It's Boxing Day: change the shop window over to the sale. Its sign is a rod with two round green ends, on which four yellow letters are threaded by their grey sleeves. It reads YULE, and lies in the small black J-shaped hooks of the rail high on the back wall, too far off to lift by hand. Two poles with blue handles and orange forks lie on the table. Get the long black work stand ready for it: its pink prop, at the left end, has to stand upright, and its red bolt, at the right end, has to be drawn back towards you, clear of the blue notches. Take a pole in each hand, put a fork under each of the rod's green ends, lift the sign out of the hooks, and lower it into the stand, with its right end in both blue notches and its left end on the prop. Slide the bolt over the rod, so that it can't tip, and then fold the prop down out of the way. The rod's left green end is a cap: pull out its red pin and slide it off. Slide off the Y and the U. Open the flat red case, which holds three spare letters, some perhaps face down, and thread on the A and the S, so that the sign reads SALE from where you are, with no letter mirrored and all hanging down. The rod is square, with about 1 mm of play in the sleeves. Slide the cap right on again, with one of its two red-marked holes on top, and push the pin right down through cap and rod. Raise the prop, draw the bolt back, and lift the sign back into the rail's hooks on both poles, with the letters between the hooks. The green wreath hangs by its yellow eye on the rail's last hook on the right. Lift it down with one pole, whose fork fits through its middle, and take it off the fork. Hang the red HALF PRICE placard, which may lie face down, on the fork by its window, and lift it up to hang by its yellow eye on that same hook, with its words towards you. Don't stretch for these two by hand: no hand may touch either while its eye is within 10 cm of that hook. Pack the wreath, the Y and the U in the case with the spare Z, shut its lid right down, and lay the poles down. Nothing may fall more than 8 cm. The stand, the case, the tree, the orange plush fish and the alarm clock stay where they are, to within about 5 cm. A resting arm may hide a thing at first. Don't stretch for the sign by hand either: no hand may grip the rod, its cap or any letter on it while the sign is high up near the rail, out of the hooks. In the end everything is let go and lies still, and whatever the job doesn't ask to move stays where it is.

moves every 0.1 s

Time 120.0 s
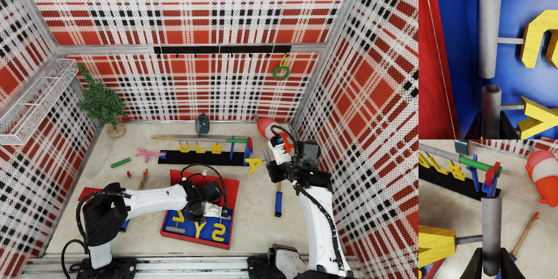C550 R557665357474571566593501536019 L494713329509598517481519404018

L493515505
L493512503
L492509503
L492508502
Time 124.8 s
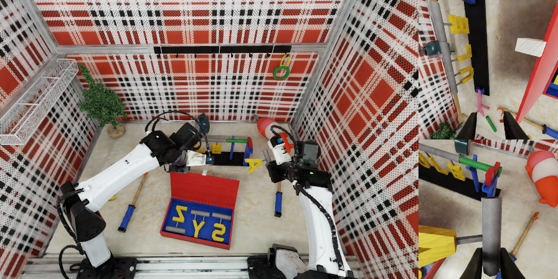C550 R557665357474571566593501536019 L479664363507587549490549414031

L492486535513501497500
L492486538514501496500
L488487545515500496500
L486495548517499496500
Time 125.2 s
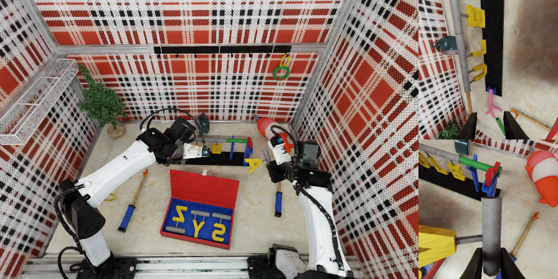C550 R557665357474571566593501536019 L475665374508582556492557418031

L488501548519499496500
L492505545520500496500
L495503541521500495500
L498498537522500494500
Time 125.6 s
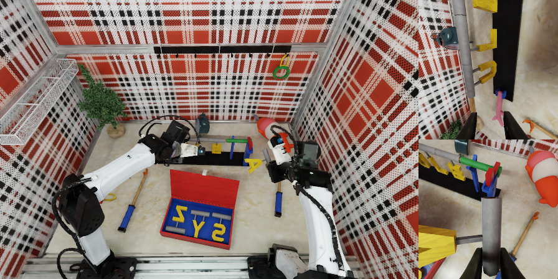C550 R557665357474571566593501536019 L471675384506577564492564423031

L499495532521499493500
L500490528520499493500
L500483524518499493500
L501481522515499494500
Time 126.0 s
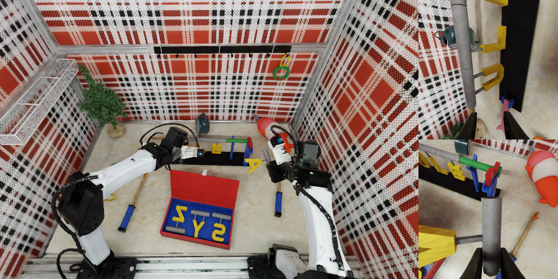C550 R557665357474571566593501536019 L470681389508571570493571430031

L501482520512499495500
L500485518510499496500
L499491516508499497500
L499496515506499498500
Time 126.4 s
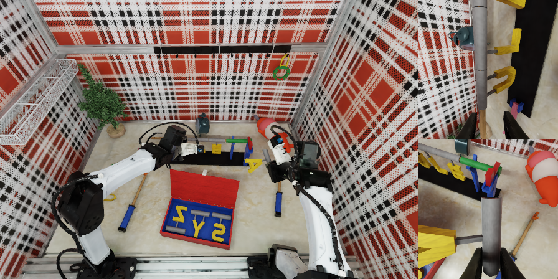C550 R557665357474571566593501536019 L471678393510565575496576435031

L499500515505499499500
L500502514504500499500
L500498512504500499500
L500494510505500498500
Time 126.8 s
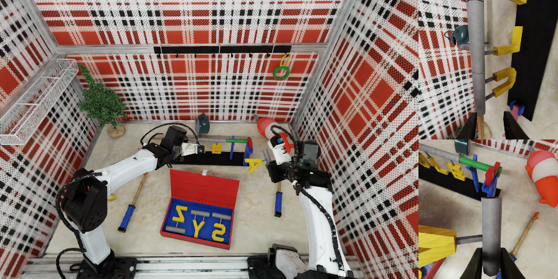C550 R557665357474571566593501536019 L471681395509565575496576435031

L500491509505500498500
L500491508505500498500
L500492507504500498500
L500492507504500498500
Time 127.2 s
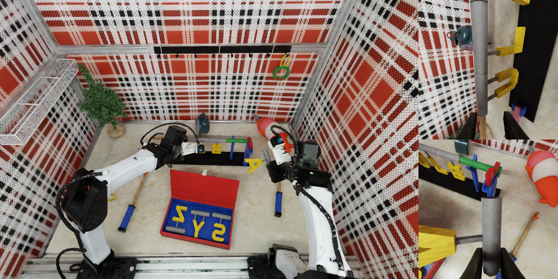C550 R557665357474571566593501536019 L471680396509564576496577436031

L500493506503500498500
L500495504
L501497502
hold
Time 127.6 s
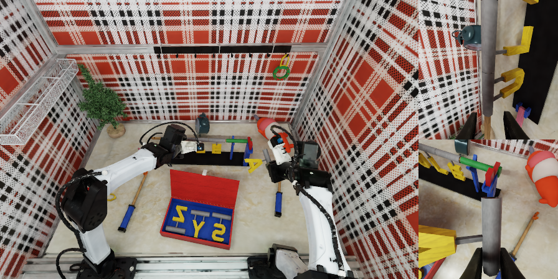C550 R557665357474571566593501536019 L471679397510562578497578438031

hold
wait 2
L501503503503500500509
L503506507506500500509
L503509510509500500505
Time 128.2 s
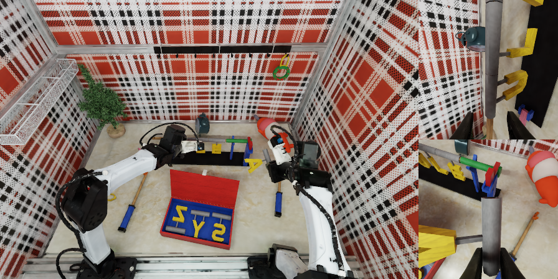C550 R557665357474571566593501536019 L471679398511559580498580441040

L502512512510500501500
L502511514508499501500
L502507515506499501500
L501504514504499500500
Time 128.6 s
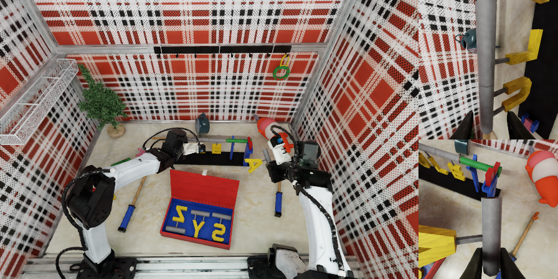C550 R557665357474571566593501536019 L473684401512555583496583445040

L499501510503499500500
L499499510503499500500
L501498510503499500500
L502500511
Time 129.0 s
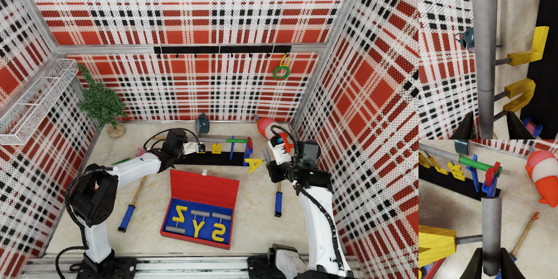C550 R557665357474571566593501536019 L472685403511554584496584446040

L501501512
L500499509
L500497507
L501495504
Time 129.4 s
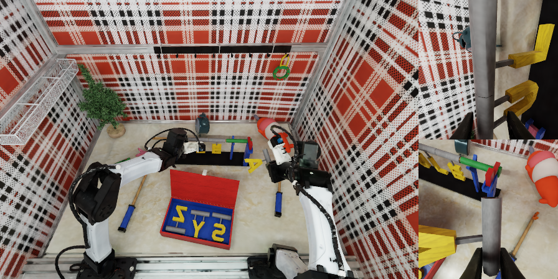C550 R557665357474571566593501536019 L472686405511554584496584446040

L502495504
L502496503
L501496503
L501497503
L500499502
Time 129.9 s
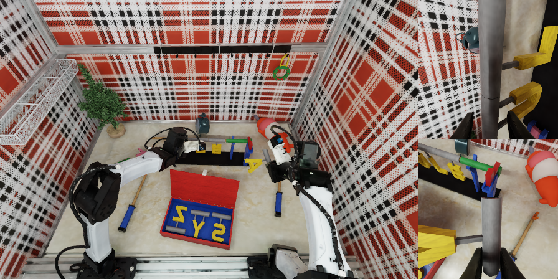C550 R557665357474571566593501536019 L473685406511553584497585447040

hold
hold
hold
L499500500500499500495
L499500500500499500495
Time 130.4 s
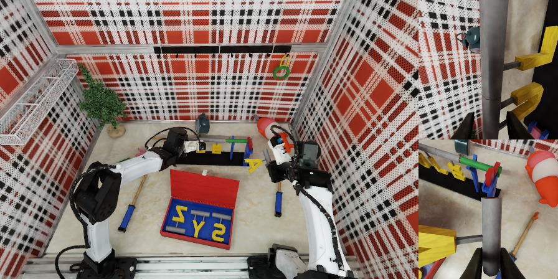C550 R557665357474571566593501536019 L473685406511552584497585448037

L500500500500500500495
L500500500500500500495
L501500499500500500495
L500500499500500500495
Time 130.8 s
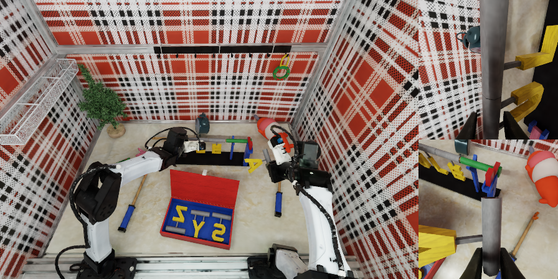C550 R557665357474571566593501536019 L472685406510552585497585448030

L500500500500500500495
L500500499500500500495
L501500499500500500495
L501500499500500500495
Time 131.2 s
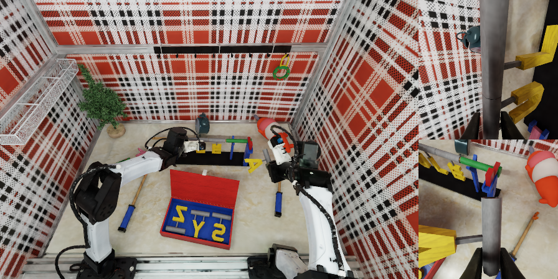C550 R557665357474571566593501536019 L472685406510552585497585448023

L501501499500500500495
L501500500500500500495
L501500500500500500495
L501500499500500500495
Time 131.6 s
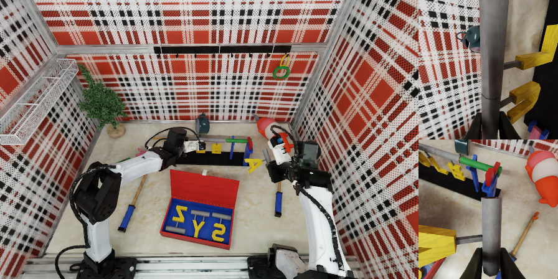C550 R557665357474571566593501536019 L472685406510552585497585448019

L501500500500500500495
L501500500500500500495
L493500500500500500508
L485500500
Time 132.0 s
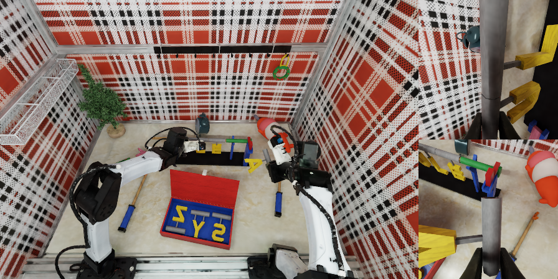C550 R557665357474571566593501536019 L472685406510552585497585448019

L473501501
L461500501
L451500501
L447500501
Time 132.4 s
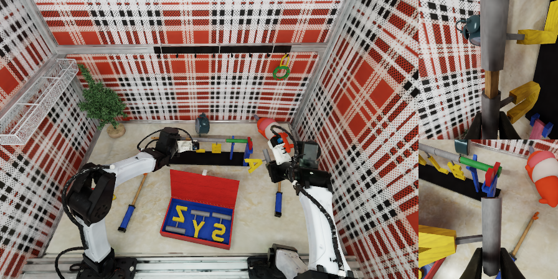C550 R557665357474571566593501536019 L464685407511552585497585448019

L449501501
L451500501
L452501500
L452501499
